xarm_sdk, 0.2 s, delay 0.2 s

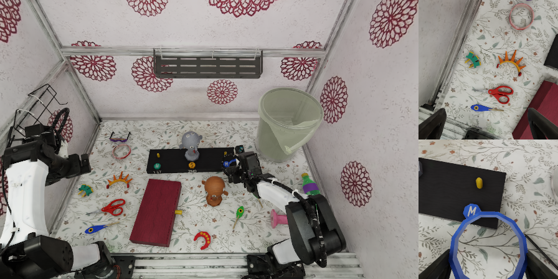R 361 -197 85, 68 15 -72, 23 -97 1, 79. L 252 408 243, 35 14 -93, 37 -93 0, 95. Camera -134 -58 887, 64 -1 -77, -1 -100 1
right.set_servo_cartesian([361.0, -196.7, 84.7, 179.0, -43.8, 14.2])
right.set_gripper_position(708)
left.set_servo_cartesian([252.0, 407.6, 242.7, -180.0, -21.8, 21.6])
left.set_gripper_position(850)

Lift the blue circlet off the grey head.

right.set_servo_cartesian([334.4, -211.5, 54.0, 179.5, -47.2, 15.4])
right.set_gripper_position(606)
left.set_servo_cartesian([252.0, 407.6, 242.9, -180.0, -21.9, 21.6])
